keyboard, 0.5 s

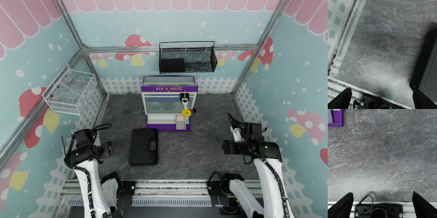R 354 685 289, 0 91 42, 100 0 1, 84. L -332 705 271, -15 91 40, 94 0 34, 87. Camera 881, 0 78 62, 100 1 0

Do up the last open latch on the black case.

esc
